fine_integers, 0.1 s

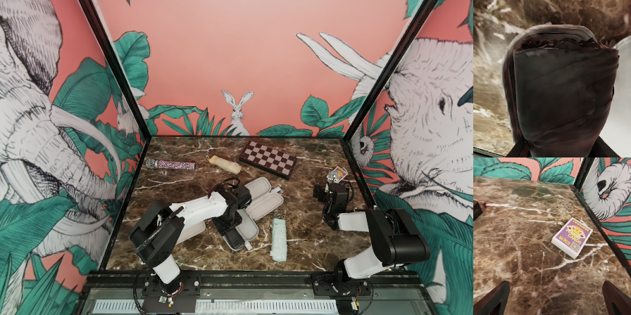R 373 -352 73, 83 -35 -43, -28 -93 22, 93. L 192 108 43, 0 -1 -100, 58 -82 1, 48. Camera -129 87 894, 63 -2 -78, 0 -100 2
37339,-35155,7311,23940,-1832,14450,9320,19243,10812,4289,29884,9501,-4,4821

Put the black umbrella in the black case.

37345,-35153,7323,23938,-1835,14455,9320,19275,10972,3739,30028,9334,-60,579
